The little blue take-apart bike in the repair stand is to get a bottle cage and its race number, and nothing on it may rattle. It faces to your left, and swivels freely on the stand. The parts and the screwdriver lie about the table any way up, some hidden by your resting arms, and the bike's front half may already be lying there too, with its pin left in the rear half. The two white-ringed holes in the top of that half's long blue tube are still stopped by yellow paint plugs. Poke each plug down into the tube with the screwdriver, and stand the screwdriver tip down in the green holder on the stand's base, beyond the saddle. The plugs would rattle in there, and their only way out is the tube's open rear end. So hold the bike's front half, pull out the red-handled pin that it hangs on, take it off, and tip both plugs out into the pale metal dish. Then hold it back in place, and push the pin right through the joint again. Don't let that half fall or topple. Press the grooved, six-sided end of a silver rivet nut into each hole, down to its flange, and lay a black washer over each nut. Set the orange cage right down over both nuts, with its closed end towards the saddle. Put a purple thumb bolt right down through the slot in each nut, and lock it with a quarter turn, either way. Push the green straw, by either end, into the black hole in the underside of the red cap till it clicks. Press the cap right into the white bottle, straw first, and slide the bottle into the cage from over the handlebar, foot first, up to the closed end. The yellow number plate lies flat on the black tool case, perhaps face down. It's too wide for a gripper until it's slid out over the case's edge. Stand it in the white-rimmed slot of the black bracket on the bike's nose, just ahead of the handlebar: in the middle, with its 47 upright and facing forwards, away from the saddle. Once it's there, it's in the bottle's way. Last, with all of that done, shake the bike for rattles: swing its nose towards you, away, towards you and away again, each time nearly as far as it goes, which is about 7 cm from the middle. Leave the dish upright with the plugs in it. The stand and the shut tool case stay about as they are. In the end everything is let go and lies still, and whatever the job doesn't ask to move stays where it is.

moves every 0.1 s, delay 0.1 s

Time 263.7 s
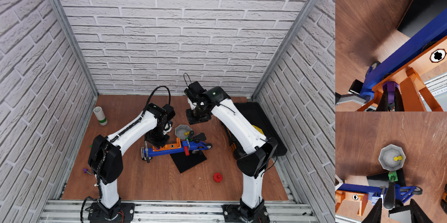C551 R533666368491595530597502524039 L489691345500600491583495444008

L497500500
L497500500
L497500500
L497500500
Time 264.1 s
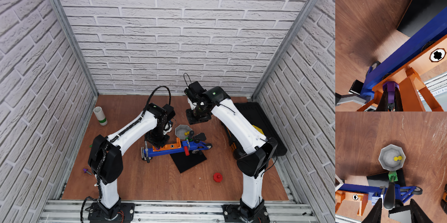C551 R533666368491595530597502524039 L489691345500600492582495443008

L497500500
L497500500
L498500500
L498499500
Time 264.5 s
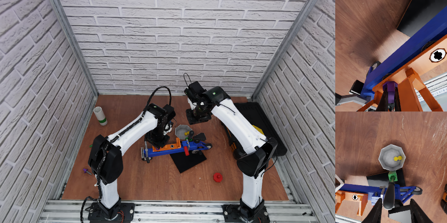C551 R533666368491595530597502524039 L489691345499600492582496443008

L498499500
L498499500
R503502495499500499517 L498499500
R505503489497501499517 L498499500
R510504479495502499524 L498499500
R513499473495503500516 L498499500
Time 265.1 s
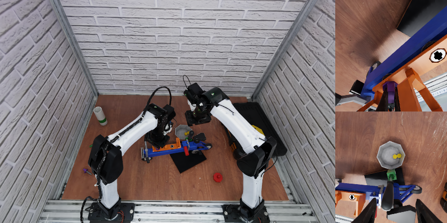C551 R534670366494597525597500524063 L489691345499600492582496443008

R511493476497503501508 L498499500
R508490476498503502507 L498499500
R507492477497503502507 L498499500
R507496476495503501500 L498499500
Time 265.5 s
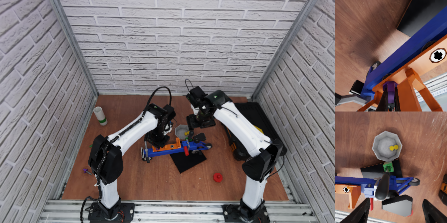C551 R538670361496597523598499522077 L489691345499600492582496443008

R506496478495502501500 L498499500
R503495482496502502500 L498499500
R502497483497501502500 L498499500
R501498485498501502500 L498499500
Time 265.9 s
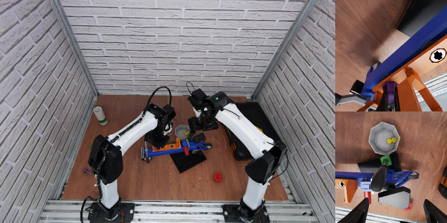C551 R540671357497598519598499520077 L489691345499600492582496443008

R501500485498501502500 L498499500
R500499487499501503500 L498499500
R499499489499501503500 L498499500
R497496491500501504500 L498499500
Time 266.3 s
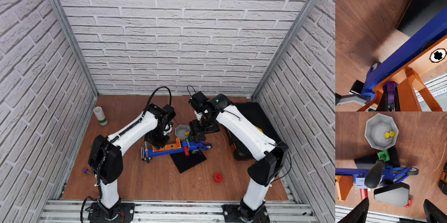C551 R542674354499599516598498519077 L489691345499600492582496443008

R496494493500501504500 L498499500
R496493494501501504500 L498499500
R496492494501501503500 L498499500
R496493494501501503500 L498499500
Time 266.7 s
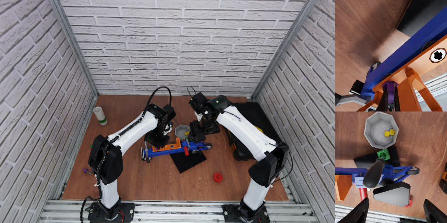C551 R542674354498599516598498519077 L489691345499600492582496443008

R496493494501500503500 L498499500
R497493494 L498499500
R497496495 L498499500
R498499497 L498499500
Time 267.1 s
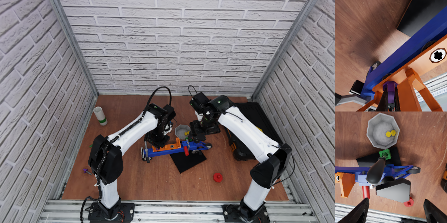C551 R541672353496598518598501519077 L489691345499600492582496443008

R499502499 L498499500
R500502500 L498499500
L498499500
L498499500
L498499500
L498499500
L498499500
L498499500
L498499500
L498499500
R500509500 L498499500
R499514499 L498499500
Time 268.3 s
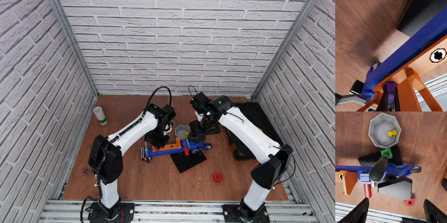C551 R541672353496598518598501519077 L489691345499600492582496443008

R499515500 L498499500
R497509502 L498499500
R496504503503500502500 L498499500
R496502503503499503500 L498499500
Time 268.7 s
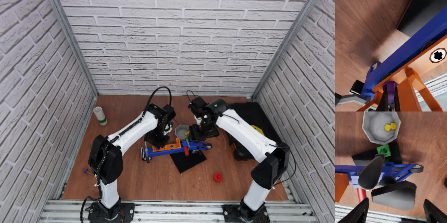C551 R542679352498599514598499519077 L489691345499600492582496443008

R496500502504500503500 L498499500
R497501502503500503500 L498499500
R497500502503500503500 L498499500
R497497502504500503500 L498499500
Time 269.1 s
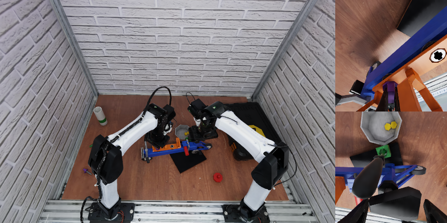C551 R541682352498599514598499519077 L489691345499600492582496443008

R498495501504500502500 L498499500
R498492501503500502500 L498499500
R498491501503500502500 L498499500
R499491501503500502500 L498499500
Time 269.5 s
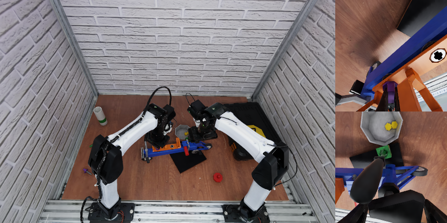C551 R541683352498599514598500519077 L489691345499600492582496443008

R499491502503500502500 L498499500
R499492502503500502500 L498499500
R499494502 L498499500
R499496502 L498499501
R499498501 L498499500
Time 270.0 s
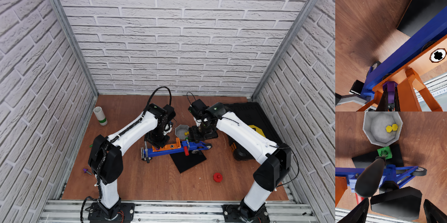C551 R541681352496599516598501519077 L489691345499600492582496443008

L498499500
L498499500
L498499500
R500499501500500500460 L498499500
R500499501500500500460 L498499500
R500499501500500500460 L498499500
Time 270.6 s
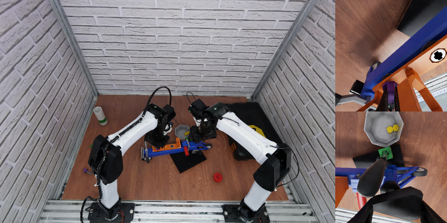C551 R541681352496599516598501519062 L489691345499600492582496443008

R500499501500500500460 L498499500
R500499501500500500460
L498499500
L498499500
L498499500
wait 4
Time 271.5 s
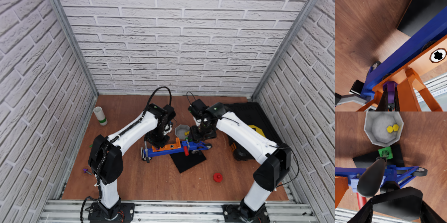C551 R541681352496599516598501519062 L489691345499600492582496443008

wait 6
R500499499 L499499501500502500493
R500499498501501500490 L498499501500505500493
R500499496501502500490 L498499501500508500493
R500500495501504500490 L497499501500511501493
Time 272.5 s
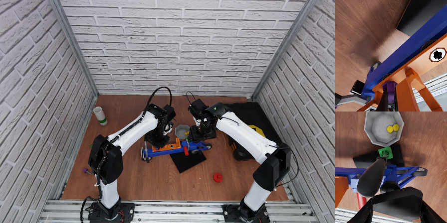C551 R541681352496599516598501519062 L489691345498600492580496440008

R500500493501505500490 L497499501500513501493
R501500491501506500490 L497499502500515500493
R502500490500507500490 L498499502500518500493
R503500488500507500490 L499499502500519499493
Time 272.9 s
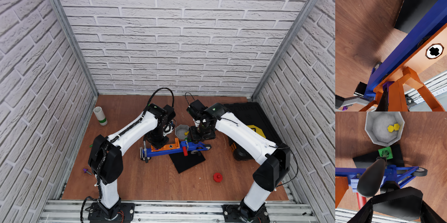C551 R539681351496599517599501516062 L488691345496600493570498429008

R504500487500508500490 L500499503500521498493
R505500485500509500490 L501499503500522498493
R506500483500510500490 L502499503500523498493
R507500482499510500490 L503499503499524497493
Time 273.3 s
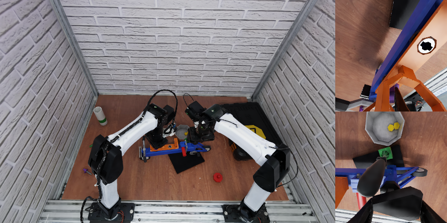C551 R538681349497598518599501512062 L487691345493600494554498416008

R507500481499511500490 L503499503499524497493
R507500481499511500490 L504499503499525497493
R507500480499511500490 L505499503499524496493
R507500480499511500490 L505499503499524496493
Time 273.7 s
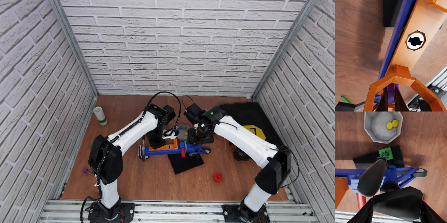C551 R537681347498598519600501506062 L486691346491599495532498405008

R508500480498511500490 L506499503499523496493
R508500480498511500490 L507499503499523496493
R508500481498510500490 L507499503500523496493
R508500481498510500490 L508499502500522496493
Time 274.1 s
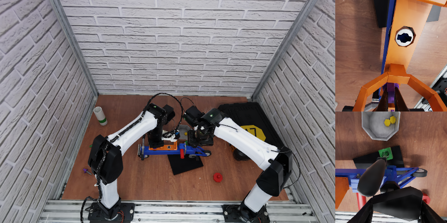C551 R537681345499598519600501501062 L486691346491599496515497401008

R508500481499510500490 L508500502500521496493
R508500482499509500490 L508501502500519497493
R508500483499508500490 L508501501499517497493
R508500484498508500490 L508501501499516497493
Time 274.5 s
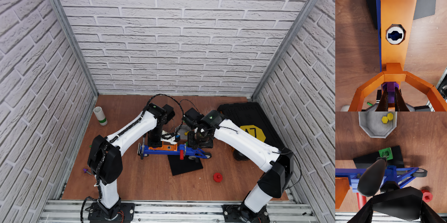C551 R537681342500598519600501495062 L486690347491600497497497400008

R508500486498507500490 L508502501499512497493
R508500487498506500490 L508502500500509497493
R508500488499505499490 L508502500500507497493
R508500489499504499490 L508502500500506497493
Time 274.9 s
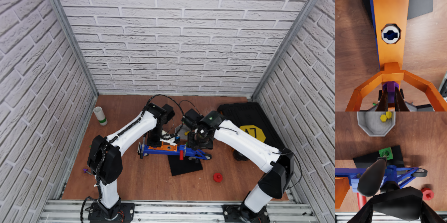C551 R537681342500598518600501493062 L486690347491600498491497400008

R508500490499504499490 L508502499500505497493
R508500492498503499490 L508502499499504498493
R507500493 L507502499499502498493
R506500494 L506501499
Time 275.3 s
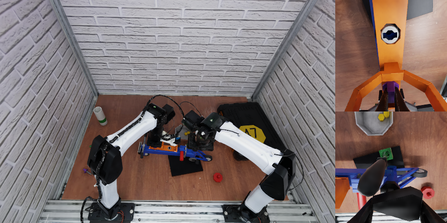C551 R537681340500598519600501490062 L486691347492600498488497401008

R505500494 L506501499
R505500495 L505501500
R504500495 L504501500
R503500496 L504501500
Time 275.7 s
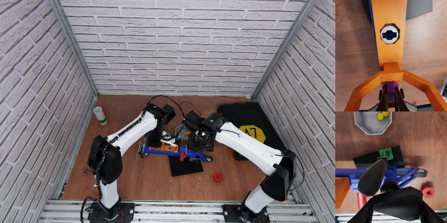C551 R538681340501598519599501490062 L487691347492600498487497401008

R503500496 L504501500
R503500496 L504501500
R503500496 L504501500
R503500496 L504501500
R503500496 L504501501
R503500496 L503501501
R503500497 L503501501
R503500498 L503501501
R502500499 L503501501
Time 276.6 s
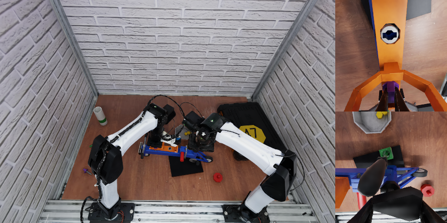C551 R538681339501598518599501489062 L487691346492600497487496401008

L503500502
L502500502
L502500502
L502500502
L503500502
L502500502
L502500502
L502500502
L502500502
R502500498 L503500502501501499493
R502500497 L503500501501502499493
R502500496500501500490 L503500501501503499493
R502500494500502500490 L503500501501504499493
R501500493501503500490 L503500501501505499493
R501500492501504500490 L502500500501507499493
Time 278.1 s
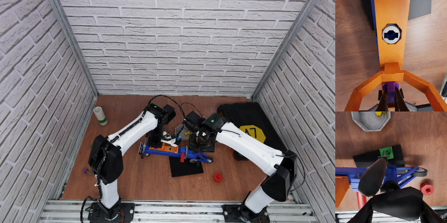C551 R538681338501599517599501489062 L487691346492600497486495401008

R501500491501505500490 L502500500501507499493
R501500491501505499490 L501499500501508500493
R500500491502505499490 L501499499501508500493
R499500491502505499490 L500499499501508501493
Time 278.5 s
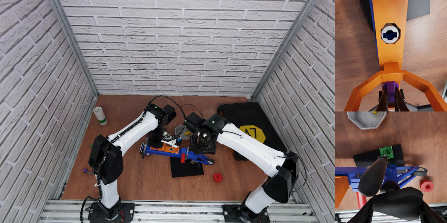C551 R539681336501599516599501485062 L488691346494600497481496402008

R499500492503504499490 L500499499501507501493
R499500494503504499490 L500498499502507501493
R499500495503503499490 L499499499502506501493
R499500497503502499490 L499499499502506501493
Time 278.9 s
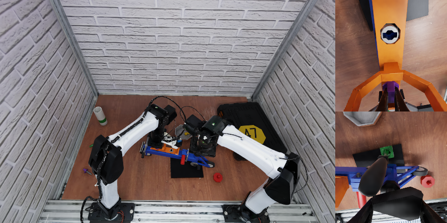C551 R539681333502599515598501480062 L489691346494600497476495403008

R499500499503501499490 L499498500502505501493
R499500500504500499490 L498498500502504501493
R499500500504500499490 L498498500502504501493
R499500500504500499490 L498498500502504501493
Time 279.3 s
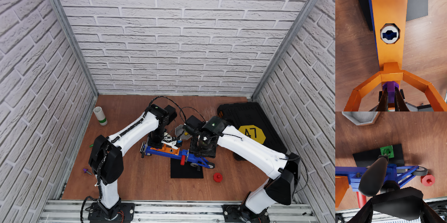C551 R539681332502599514598501479062 L489691346494600497475496403008

R499500501504500499490 L498498500502503501493
R498500502504500499490 L497498500
R498500504504499499490 L497499501
R498500506503499499490 L497499502
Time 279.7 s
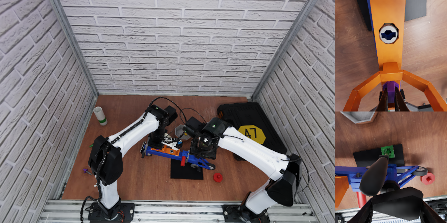C551 R539681331502599514598501478062 L490691345494600498471496404008

R498500507503499499490 L497499502
R498500507503499499490 L497499502
R498500507503499499490 L497499502
R498500507503499499490 L497499502
R498500506503499499490 L498499501
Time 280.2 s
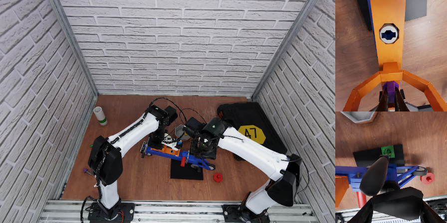C551 R539681331502599514598501478062 L490691345494600498471497404008

R498500506503499500490 L498499501
R498500506 L498499501
R498500506 L498499501
R499500506 L498499501
R498500507 L497499502
R497500508 L496499503
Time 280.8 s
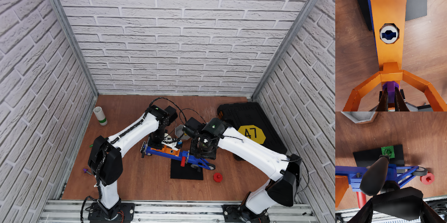C551 R539681331503599515598501479062 L490691345494600499471497404008

R496500510 L495499505
R495500511 L494499506
R495500512 L494499508
R494500513 L493499508
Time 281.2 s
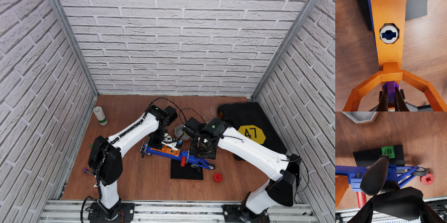C551 R539681331503599515598500480062 L489691346494600499471497404008

R495500511 L494499508
R495500509 L495499507
R496500507501502501517 L496499506500500501514
R496500507501502501517 L496499506500499501511
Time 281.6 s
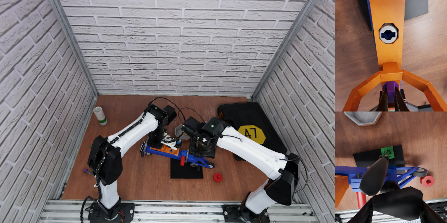C551 R539681332503599517598500481063 L488691346493600499471497404010

R496500507501502501515 L497499505500499500508
R490507498495503505500 L507500502499499496500
R489511493492503506500 L507500501498499496500
R489511493492502506500 L507500501498499496500
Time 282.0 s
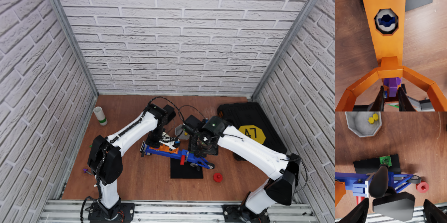C551 R540678336507597524598497482077 L486691348489599500471497404019

R490511493492502505500 L506500499498499496500
R491509493493502505500 L506500497498499496500
R493507493495501504500 L505500497499500497500
R496504495496501503500 L505500497
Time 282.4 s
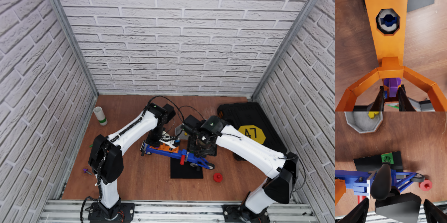C551 R538680335504598519598500480077 L486691348490600500471497404019

R498503496 L504500498
R500501498 L504500498
L504500498
L504500498
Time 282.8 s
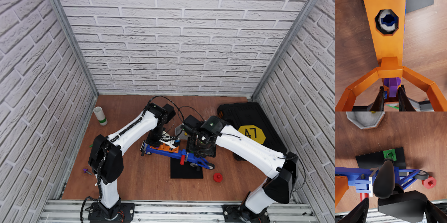C551 R538680334502599517598501480077 L486691348491600499471497404019

L503500499
L502500499
hold
hold
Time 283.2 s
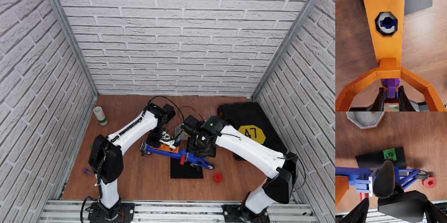C551 R538681334502599517598501480077 L487691348491600498471496404019

L501499501
L501498501
hold
L500498501
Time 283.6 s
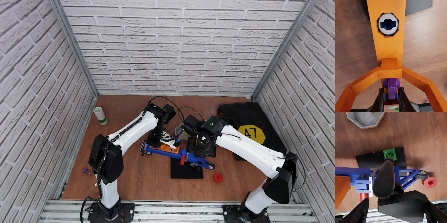C551 R538681334502599517598501480077 L487691348492600498471496404019

hold
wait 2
L500489500
L499479500
R500492500 L496465499501495499500
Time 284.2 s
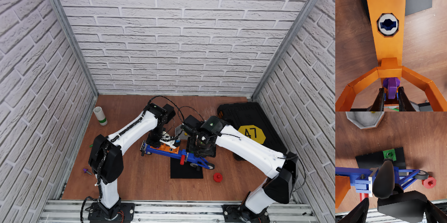C551 R538681334503598517598501480077 L487690348493600499471497404019

R500483500 L491457497501490499500
R497466500503500500494 L481463492501480498500
R495452501506501500494 L473471488501471497500
R490448510512499500479 L467479488501465496500
